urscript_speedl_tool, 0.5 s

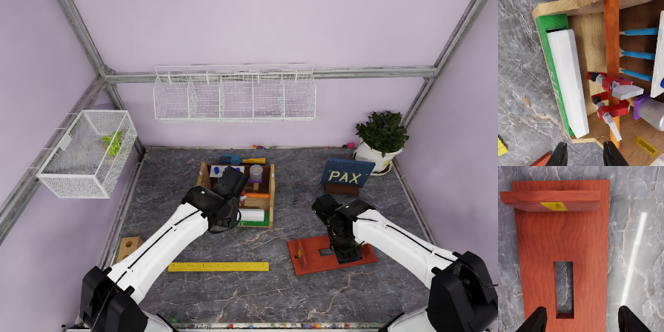R 284 785 304, 28 96 7, 15 3 -99, 58. L -71 681 395, 4 86 50, 17 -50 85, 27. Camera 872, -1 77 64, 100 2 0

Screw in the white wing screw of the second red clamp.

speedl(in_tool([-0.003, 0.005, 0.050, -0.01, 0.00, 0.01]), a=5) # right
rq_move(89) # right
speedl(in_tool([-0.031, 0.016, 0.024, -0.01, 0.00, 0.01]), a=5) # left
rq_move(177) # left
